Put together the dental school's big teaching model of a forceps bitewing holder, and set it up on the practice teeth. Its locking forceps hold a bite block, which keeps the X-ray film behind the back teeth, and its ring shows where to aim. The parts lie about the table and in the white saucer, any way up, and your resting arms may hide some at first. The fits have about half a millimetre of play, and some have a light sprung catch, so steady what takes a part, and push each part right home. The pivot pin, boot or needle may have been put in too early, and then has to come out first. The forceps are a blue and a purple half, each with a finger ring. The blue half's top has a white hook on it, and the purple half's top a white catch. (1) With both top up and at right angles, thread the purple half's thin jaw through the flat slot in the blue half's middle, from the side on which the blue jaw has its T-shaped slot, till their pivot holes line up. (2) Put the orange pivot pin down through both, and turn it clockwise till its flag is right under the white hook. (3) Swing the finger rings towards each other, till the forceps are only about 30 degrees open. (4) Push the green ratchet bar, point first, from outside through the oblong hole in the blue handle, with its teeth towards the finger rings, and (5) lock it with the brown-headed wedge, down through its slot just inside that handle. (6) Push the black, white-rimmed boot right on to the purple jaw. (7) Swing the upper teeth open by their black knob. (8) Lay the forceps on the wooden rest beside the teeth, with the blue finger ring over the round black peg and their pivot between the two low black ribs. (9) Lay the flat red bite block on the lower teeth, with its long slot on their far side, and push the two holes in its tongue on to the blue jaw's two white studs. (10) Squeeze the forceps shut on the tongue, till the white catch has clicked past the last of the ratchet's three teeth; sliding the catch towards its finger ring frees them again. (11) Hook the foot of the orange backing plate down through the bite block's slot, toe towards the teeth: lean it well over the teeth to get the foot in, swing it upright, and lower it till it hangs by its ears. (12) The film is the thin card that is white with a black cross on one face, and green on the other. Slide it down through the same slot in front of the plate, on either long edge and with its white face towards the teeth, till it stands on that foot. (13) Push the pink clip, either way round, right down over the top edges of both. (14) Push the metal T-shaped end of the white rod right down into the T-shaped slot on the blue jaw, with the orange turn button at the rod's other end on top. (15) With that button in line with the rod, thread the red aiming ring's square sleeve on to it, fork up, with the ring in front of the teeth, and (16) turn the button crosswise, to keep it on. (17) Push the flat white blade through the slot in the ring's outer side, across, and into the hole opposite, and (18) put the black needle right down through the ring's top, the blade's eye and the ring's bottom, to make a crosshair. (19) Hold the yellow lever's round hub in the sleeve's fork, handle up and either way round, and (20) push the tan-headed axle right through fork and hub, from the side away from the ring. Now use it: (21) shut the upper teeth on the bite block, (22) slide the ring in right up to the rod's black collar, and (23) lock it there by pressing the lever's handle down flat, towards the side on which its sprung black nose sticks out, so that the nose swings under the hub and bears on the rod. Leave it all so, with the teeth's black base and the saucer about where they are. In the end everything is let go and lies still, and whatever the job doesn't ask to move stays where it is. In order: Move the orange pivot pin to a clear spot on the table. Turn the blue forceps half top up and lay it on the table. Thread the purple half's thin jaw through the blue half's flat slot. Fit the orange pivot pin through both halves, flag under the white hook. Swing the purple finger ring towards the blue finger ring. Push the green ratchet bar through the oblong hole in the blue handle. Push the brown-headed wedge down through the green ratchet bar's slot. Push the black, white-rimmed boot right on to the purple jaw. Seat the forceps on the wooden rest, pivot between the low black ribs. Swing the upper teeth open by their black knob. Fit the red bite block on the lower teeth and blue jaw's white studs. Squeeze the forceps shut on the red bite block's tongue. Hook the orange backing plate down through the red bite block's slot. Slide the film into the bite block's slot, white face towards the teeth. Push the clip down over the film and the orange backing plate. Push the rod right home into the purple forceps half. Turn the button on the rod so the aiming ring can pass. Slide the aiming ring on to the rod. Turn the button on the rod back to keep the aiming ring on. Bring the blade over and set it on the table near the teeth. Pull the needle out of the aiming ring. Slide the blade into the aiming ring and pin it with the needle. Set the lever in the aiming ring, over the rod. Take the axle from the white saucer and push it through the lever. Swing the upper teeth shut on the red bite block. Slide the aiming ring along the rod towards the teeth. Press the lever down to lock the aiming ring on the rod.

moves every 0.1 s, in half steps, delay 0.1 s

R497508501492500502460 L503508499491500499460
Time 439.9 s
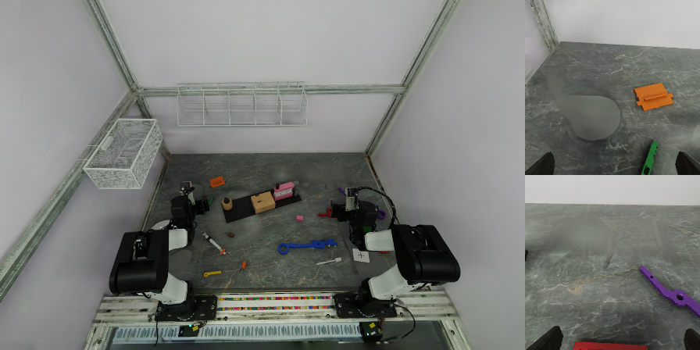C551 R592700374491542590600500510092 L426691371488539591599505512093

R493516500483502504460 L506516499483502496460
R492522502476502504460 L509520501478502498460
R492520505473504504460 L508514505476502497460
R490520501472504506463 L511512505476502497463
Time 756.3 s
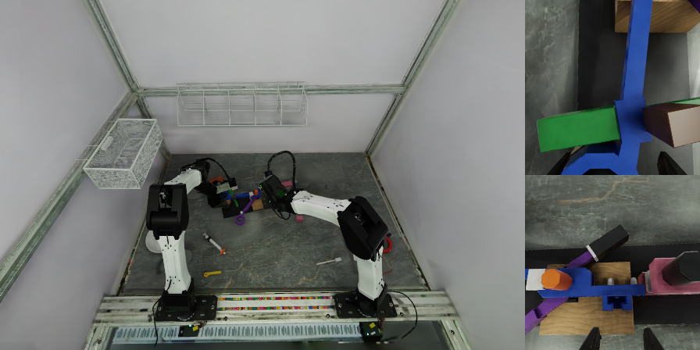C551 R512698379480577560596505527033 L454707385547588513524502403065

L516480475
L518480469
L520480465
L520480461497500498500
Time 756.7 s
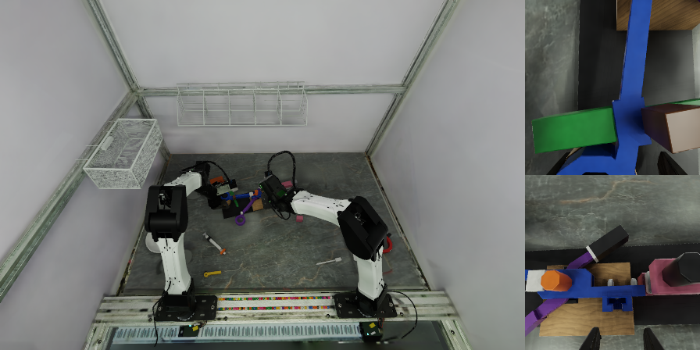C551 R512698379480577560596505527033 L454707384545588516524505403065

L521482464495502497500
L523482460495502497500
L523482457493502496500
L525484454493502496500
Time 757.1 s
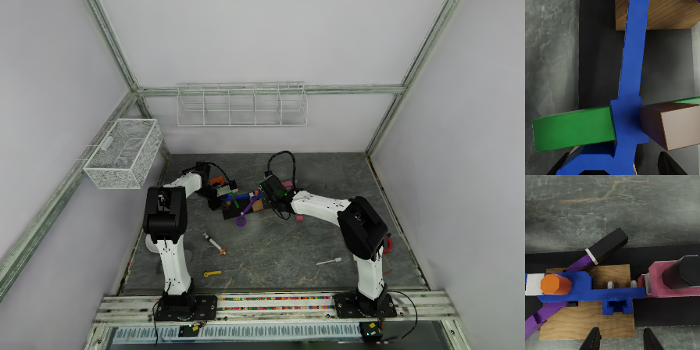C551 R512698379480577560596505527033 L455707383545588517525506403066

L523484457493504496500
L522484462493504496500
L522486466493504496500
L522486466492504495500
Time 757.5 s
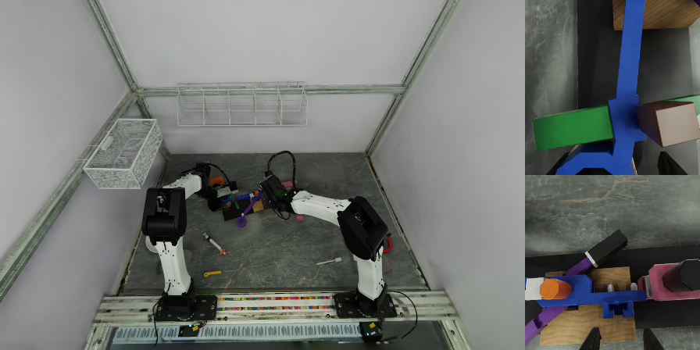C551 R512698379480577560596505527033 L455707382545588517525506403066

L522486466493504496500
L522486466493504496500
L521486468493502496500
L520490477494502494500
L515494488496502495500
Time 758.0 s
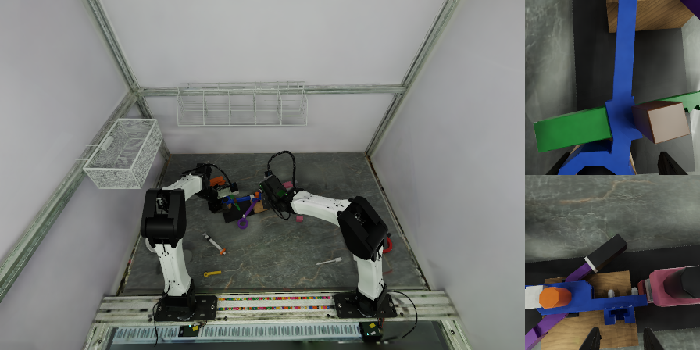C551 R512698379480577560596505527033 L456705378544588515524504403066

L509498497497502493500
L507500497
L507500497
L506500499
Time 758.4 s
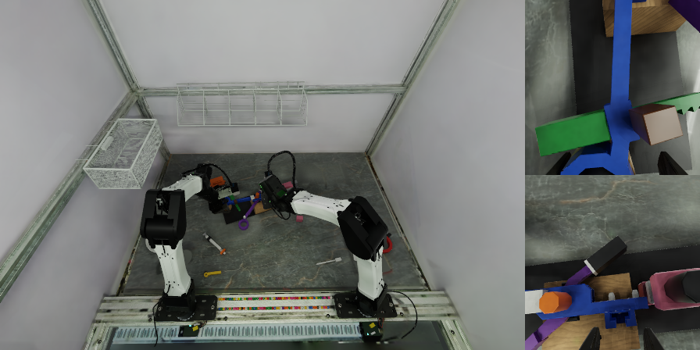C551 R512698379480577560596505527033 L457705378546588514524503403066

hold
hold
hold
hold
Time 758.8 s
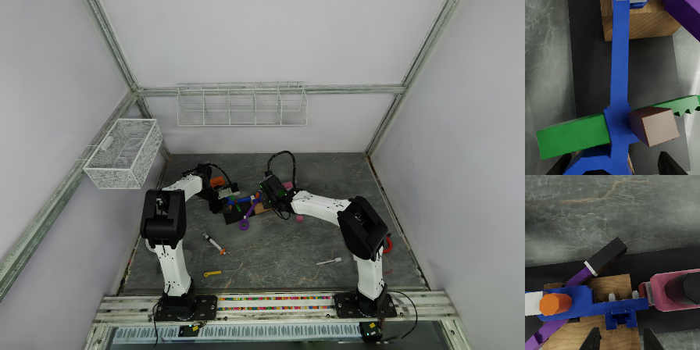C551 R512698379480577560596505527033 L458705377547587514524502403066

L498502503
L498504503
L498504503
L492502505499500502500
L488500504494502501500
L477480499494502501500
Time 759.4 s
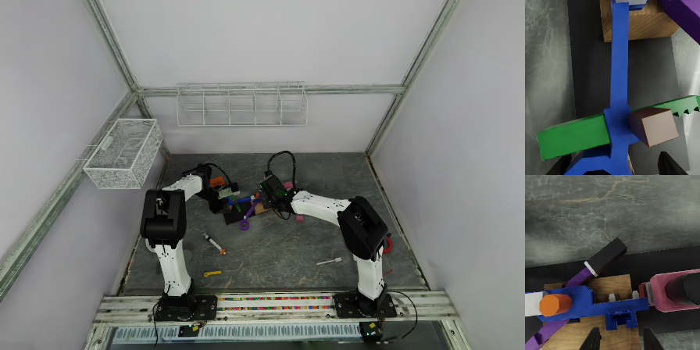C551 R512698379480577560596505527033 L458704377548587512523501403066

L467462493
L456446498502498504500
L448434507508494505500
L453444510509494508500
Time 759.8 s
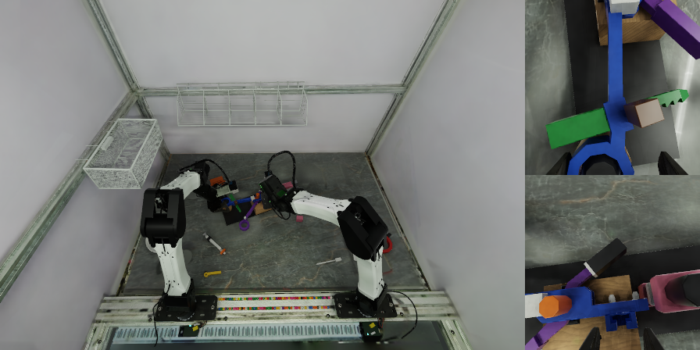C551 R512698379480577560596505527033 L456700376550586507521496402066

L464456515513496509500
L471474519512498510500
L474484522514496511500
L474486526517496511500
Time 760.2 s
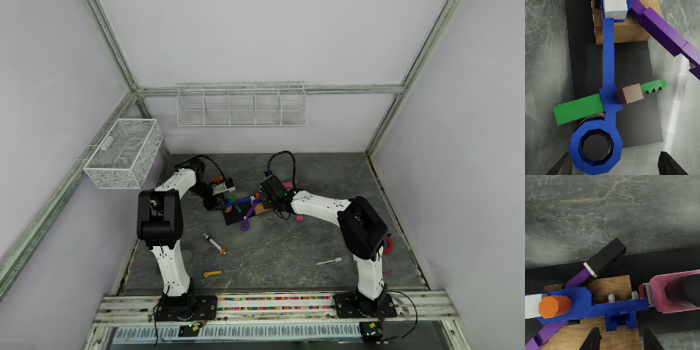C551 R512698379480577560596505527033 L454696375551586506522494403066

L472486529517496511500
L473488528517496511500
L476492523512496510500
L486496517509498508500
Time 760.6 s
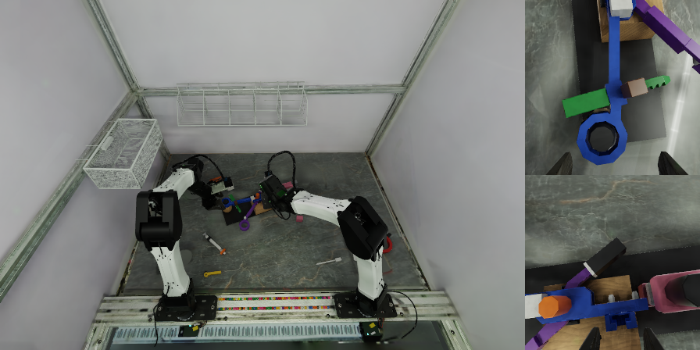C551 R512698379480577560596505527033 L452695376550586510523498403066

L494500510506500506500
L497500505
hold
hold
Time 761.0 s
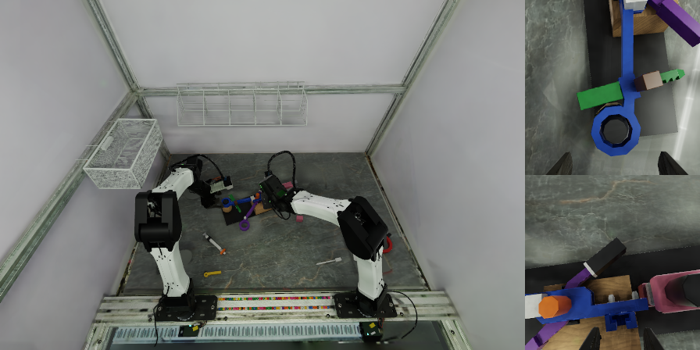C551 R512698379480577560596505527033 L451694378546588513523502403066

hold
hold
R505480508509504501504
R507462514516508501500
R512442522525512502500
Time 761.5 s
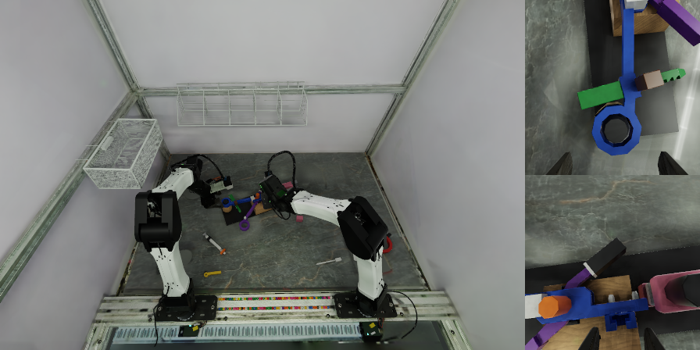C551 R512698380480576561596504526036 L451694378546588513523502403066

R514426526531514503500
R520422527540520509500
R529424526549524512500
R532446516545524512500
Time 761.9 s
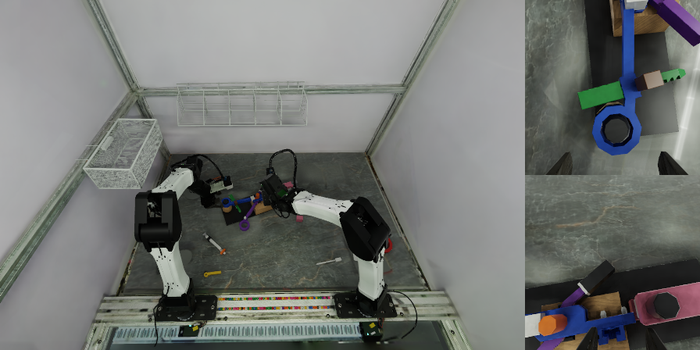C551 R514692383484567573598502520036 L451694378546588513523502403066

R530460512538522510500
R524462511531518511500
R518458509527514510500
R514462504521512509500
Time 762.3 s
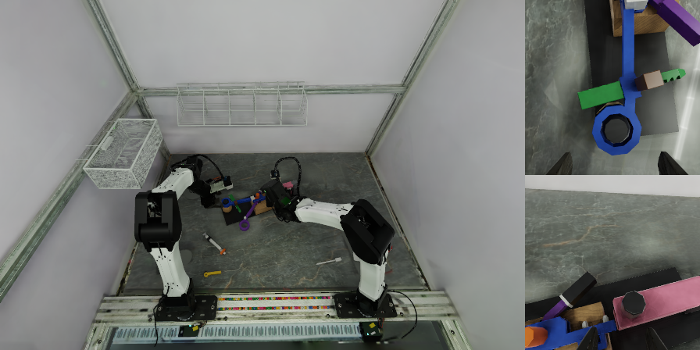C551 R518693383489558581599501513036 L451694378546588513523502403066

R513466499517510506500
R515476495513508506500
R513478494511506505500
R510476495508506505500
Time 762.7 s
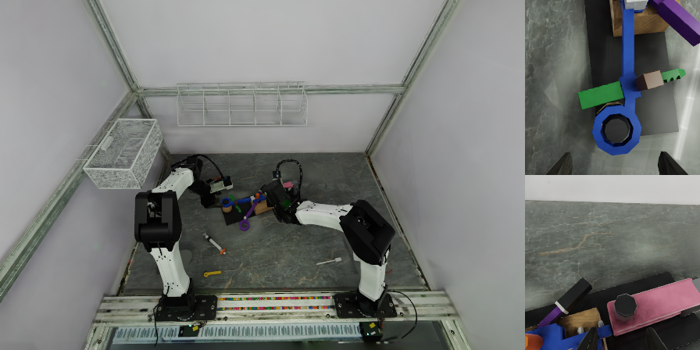C551 R519693383491554583599500511036 L451694378546588513523502403066

R508472498508504505500
R507472497508504505500
R507472497508504505500
R507472497508504505500
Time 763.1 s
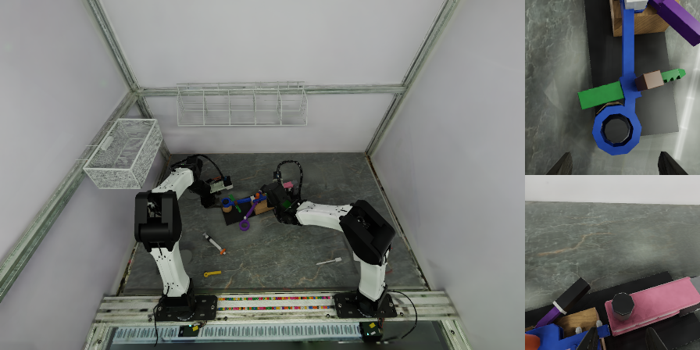C551 R519692383491553584599501510036 L451694378546588513523502403066

R505476496507504504500
R503486499
hold
R503506499
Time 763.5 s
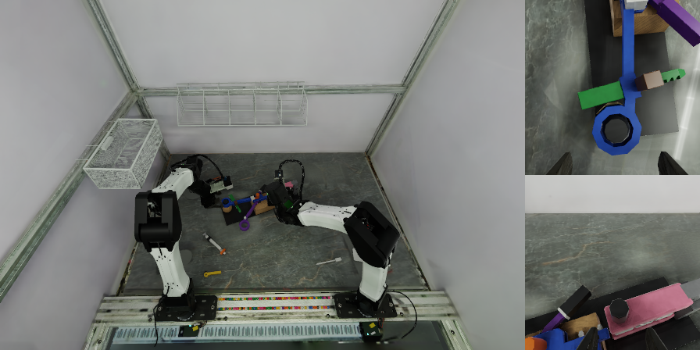C551 R520688383491550586600503508036 L451694378546588513523502403066

R501506498
R500504500
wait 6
R497510512500498500500
R496514521
R493518529500496500500
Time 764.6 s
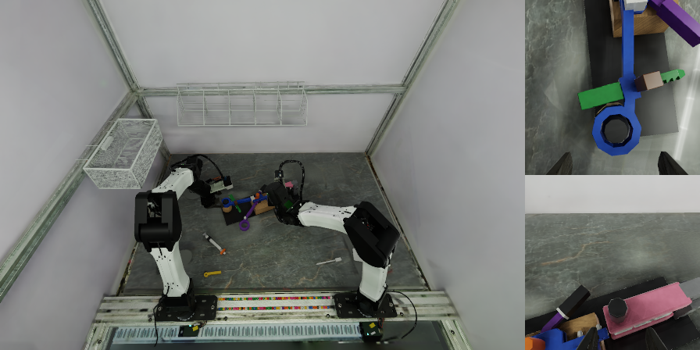C551 R520689383491550586600503508036 L451694378547587513523502403066

R488520526500494500500
R492516528
R490512527
R490510527
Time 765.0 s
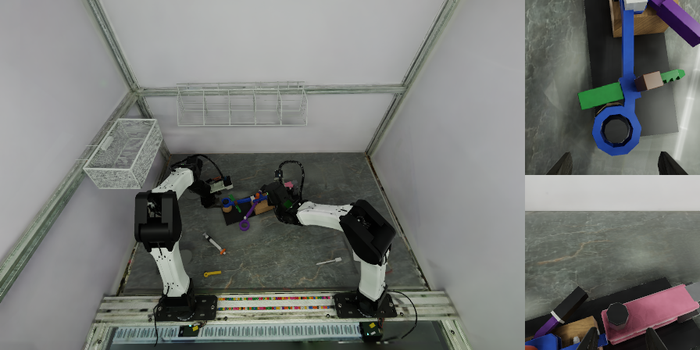C551 R520691386491550586600503509036 L451694378547587513523502403066

R491510525
R492512523
R491512525500498500500
R490508522
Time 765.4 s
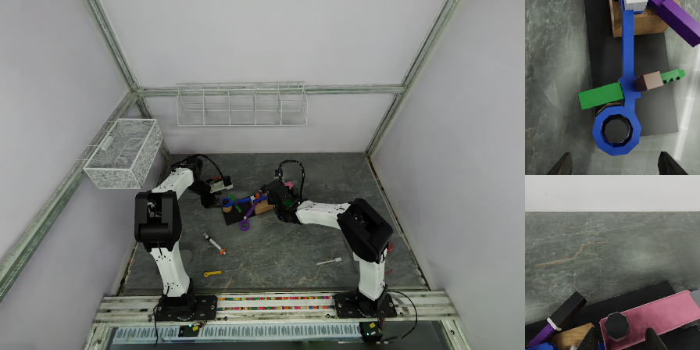C551 R520693388491550586600503509036 L451694378547587513523502403066

R492508516
R494506513
R495506511
R495506511
R495506511
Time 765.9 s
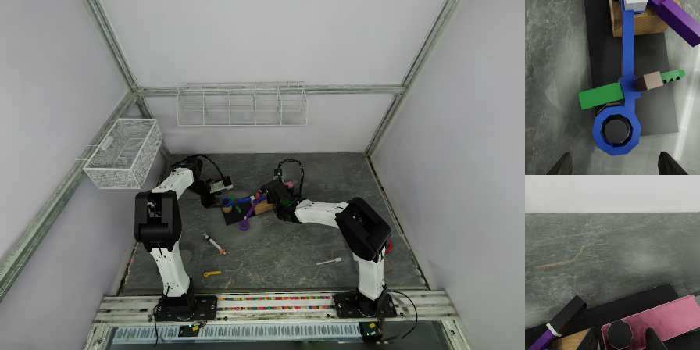C551 R519693389491550586600503509036 L451694378547587513523502403066

R496506509
R497504505
R496502502
hold
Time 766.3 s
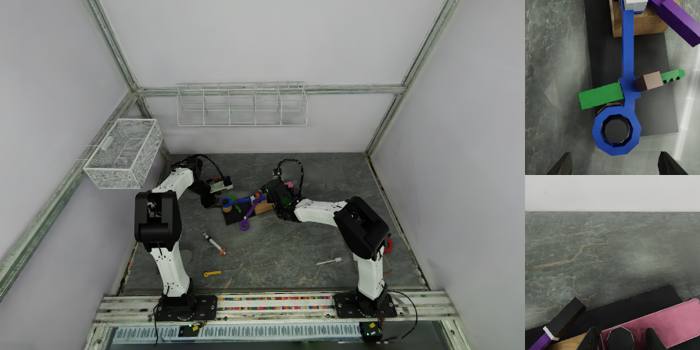C551 R519694390490551586599503510036 L451694378547587513523502403066

hold
hold
hold
R500500500500500500473
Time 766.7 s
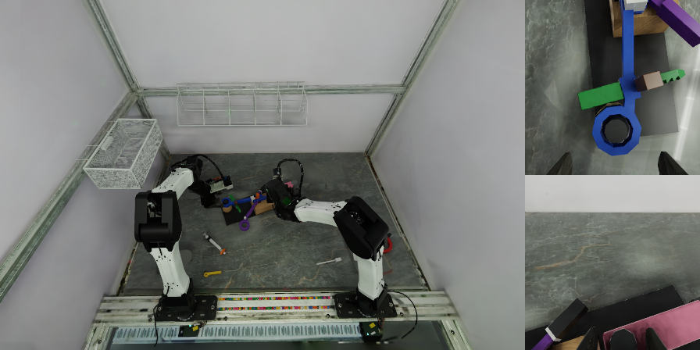C551 R519693390490550586599503510036 L451694378547587513523502403066

R500500500500500500473
R500500500500500500485
R500500500500500500492
R500500500500500500492
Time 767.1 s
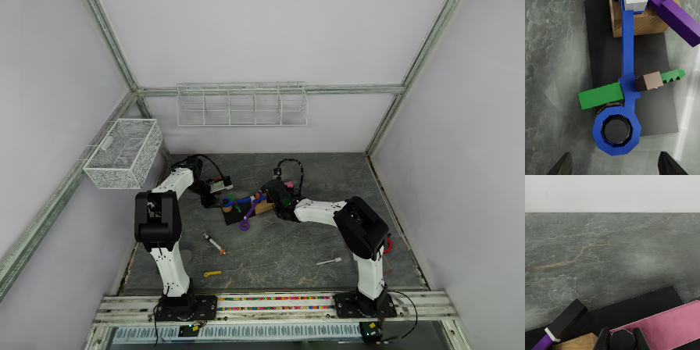C551 R519693390490550586599503510018 L451694378547587513523502403066

R500500500500500500492
R499500497495498508490
R499498497490498515490
R500496496483496522490
R500496493480496528490
R507484497479496536490
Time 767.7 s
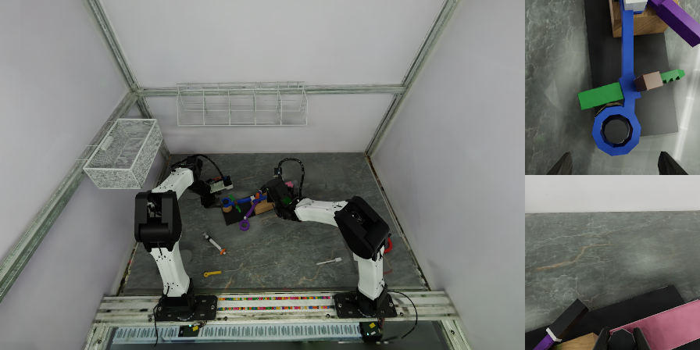C551 R519693390488552585599507510018 L451694378547587513523502403066

R513476499477496543490
R514472500477496547490
R517472499475496550490
R519474500475496550490
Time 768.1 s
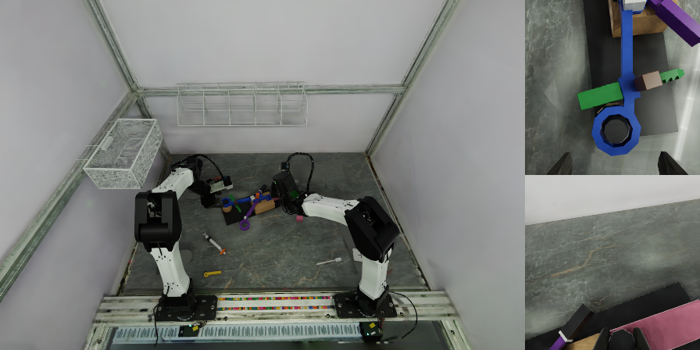C551 R522688392477555580596526509018 L451694378547587513523502403066

R520474499476498549490
R522476500476498549490
R522476500476498549490
R523478501476498549490
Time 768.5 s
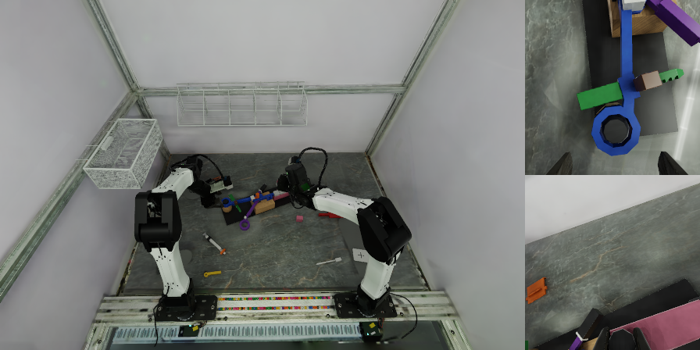C551 R526684394465556575588547506018 L451694378547587513523502403066

R524478499476498549490
R526480500479498548490
R526482500479498548490
R526484500479498548490
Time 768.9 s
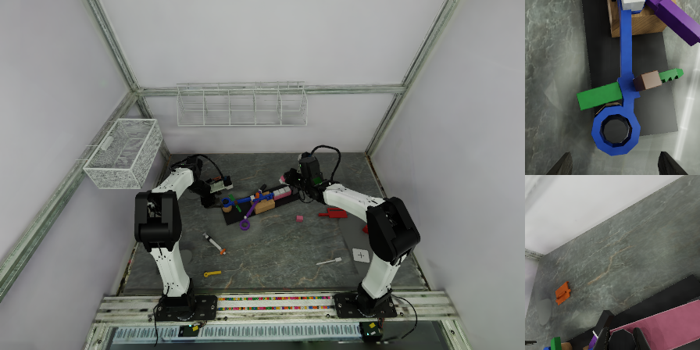C551 R530681396452553570575566501018 L451694378547587513523502403066

R527484498480496546490
R527486498480496546490
R525486497480496546490
R526488500481498545490
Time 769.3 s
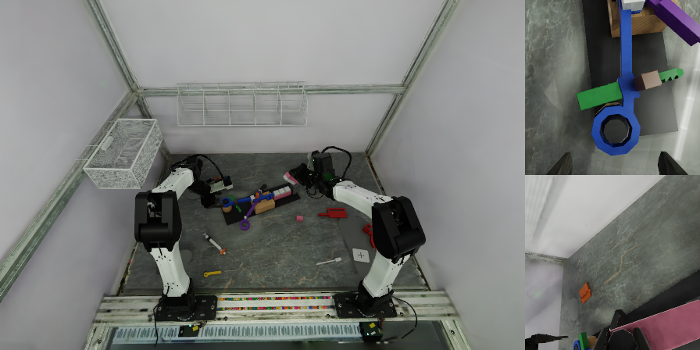C551 R536679398442548565559580494018 L451694378547587513523502403066

R528488501483498546490
R529490502483498546490
R531490503483498546490
R530494505483496546490
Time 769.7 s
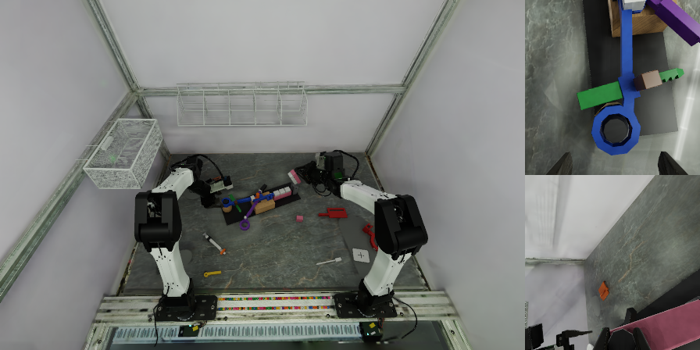C551 R542679400433541562542590486018 L451694378547587513523502403066

R530496505483498546490
R530498505484498544490
R528500504486498541490
R527502503486498536490
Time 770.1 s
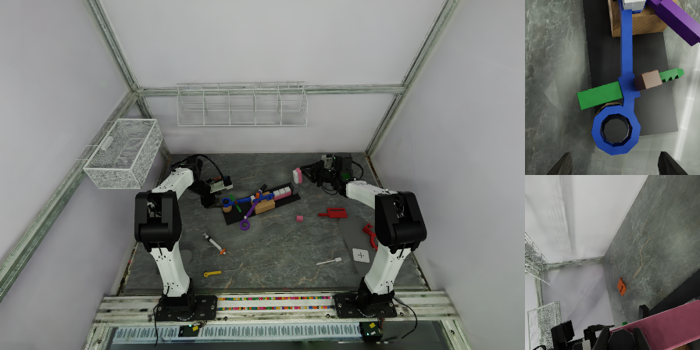C551 R547680402425531559522595478018 L451694378547587513523502403066

R527502503487500535490
R525504502488500533490
R522504502489500531490
R517502499492500523490
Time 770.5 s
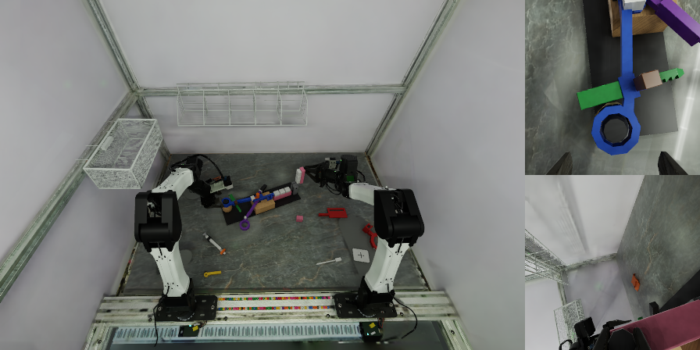C551 R551682404421522557507596472018 L451694378547587513523502403066

R513502499494500517490
R511504498494500513490
R511508498494502513490
R514510497492502512490
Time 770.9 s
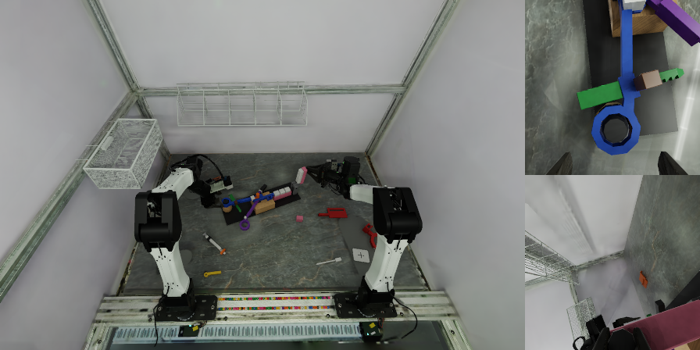C551 R552682405420519556500595469018 L451694378547587513523502403066

R514512497494502510490
R512512496495502508490
R508510495497502505490
R508508495
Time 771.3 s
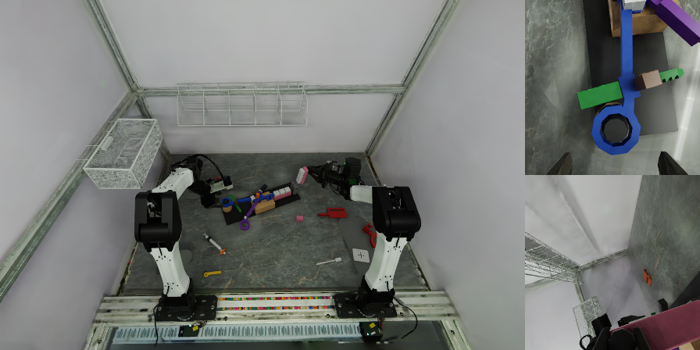C551 R553683405419516556496594467018 L451694378547587513523502403066

R506508494
R506508494
R506508494
R504508493
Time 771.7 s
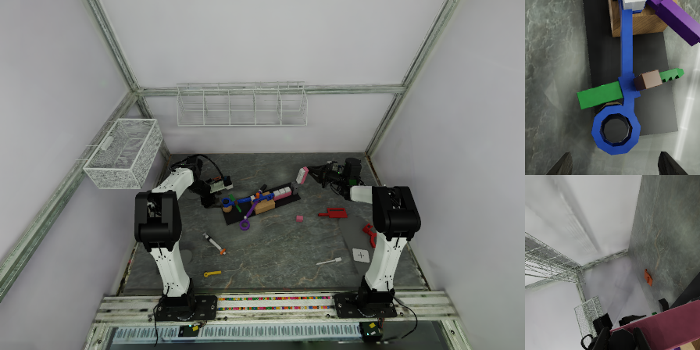C551 R554683405419516556495594467018 L451694378547587513523502403066

R503506495
R502506497
R502506497
R502506497
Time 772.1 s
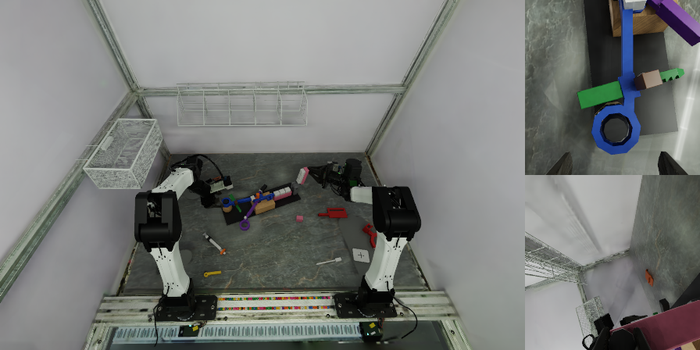C551 R554683405419515557495594467018 L451694378547587513523502403066

R502506497
R502506497
R499506497
R499506497
R501506498
R500506496
R499506497
R499506497497500498514
R501506498497500498513
R498504499496500500510
R493490500
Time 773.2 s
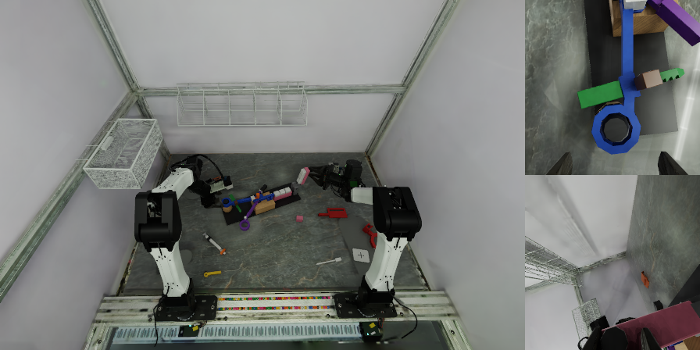C551 R555685404420517558497595468030 L451694378547587513523502403066

R493490500
R493490500
R504488493
R515488488498498503500
R518486483
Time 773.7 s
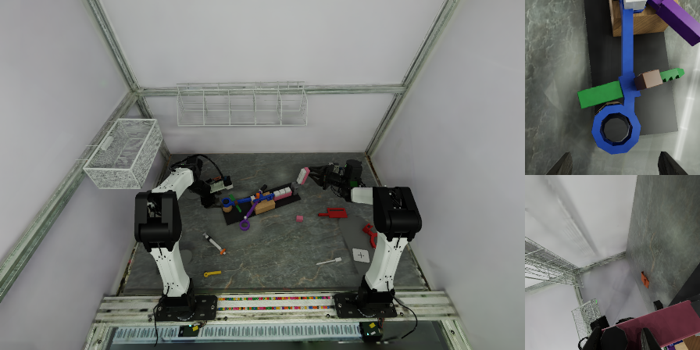C551 R555685404420518557496594466030 L451694378547587513523502403066

R519486481
R516486482
R515486484503496502500
R516484486506496502500
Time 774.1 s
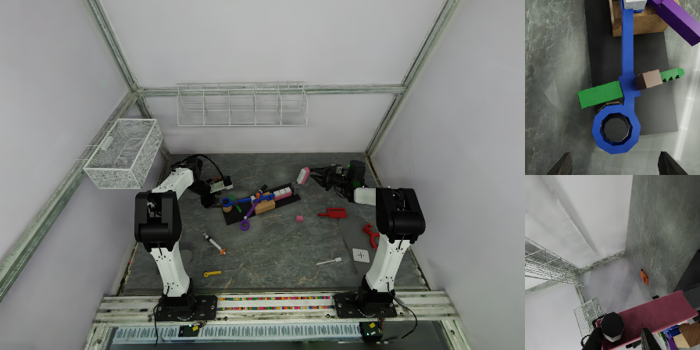C551 R558685402420518557496593464030 L451694378547587513523502403066

R518484487506498502500
R513482491507498500500
R508474495512498500500
R501468498514498500500
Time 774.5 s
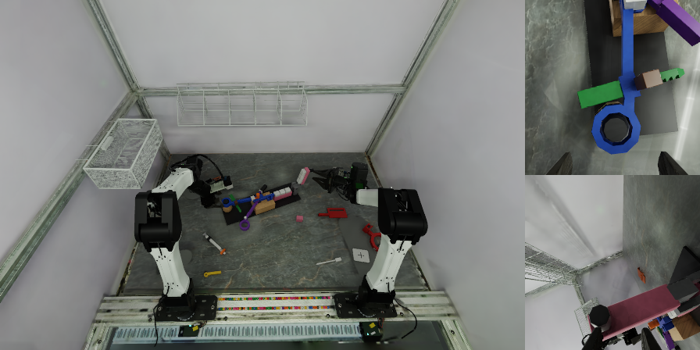C551 R560687400420520556495591460030 L451694378547587513523502403066

R500466500516498501500
R501466503516498501500
R501464503517498499500
R502466504516498501500
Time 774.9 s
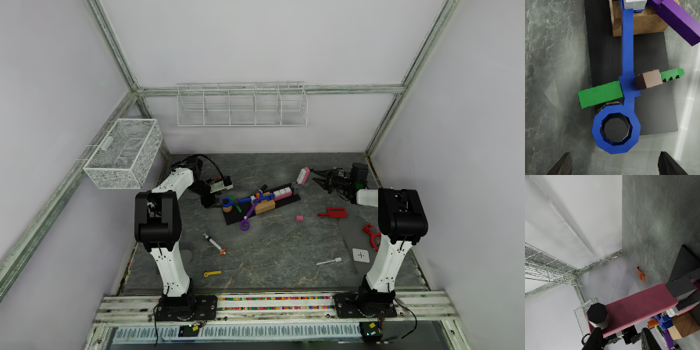C551 R560686400420519556495592461030 L451694378547587513523502403066

R502474504513498499500
R501486503507498500500
hold
hold
